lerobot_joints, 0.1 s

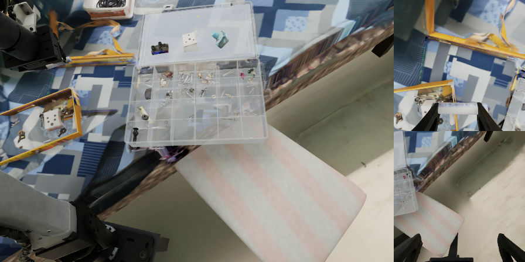R joints -12 77 98 -83 -6 -10, 278 -273 325, 47 0 -88, -1 -100 -1, 93. L joints 32 102 78 -48 4 6, 345 434 126, 31 12 -94, 42 -91 2, 47. Camera 54 -6 559, 37 17 -91, 20 -97 -10
{"right_j1.pos": -11.8, "right_j2.pos": 77.2, "right_j3.pos": 98.3, "right_j4.pos": -83.4, "right_j5.pos": -5.7, "right_j6.pos": -10.2, "right_grip.pos": 100, "left_j1.pos": 32.3, "left_j2.pos": 101.7, "left_j3.pos": 78.5, "left_j4.pos": -47.7, "left_j5.pos": 3.6, "left_j6.pos": 6.3, "left_grip.pos": 51}

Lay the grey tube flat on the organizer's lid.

{"right_j1.pos": -11.8, "right_j2.pos": 77.2, "right_j3.pos": 98.3, "right_j4.pos": -83.4, "right_j5.pos": -5.7, "right_j6.pos": -10.2, "right_grip.pos": 100, "left_j1.pos": 28.1, "left_j2.pos": 104.8, "left_j3.pos": 82.3, "left_j4.pos": -50.2, "left_j5.pos": 1.5, "left_j6.pos": 2.1, "left_grip.pos": 46}
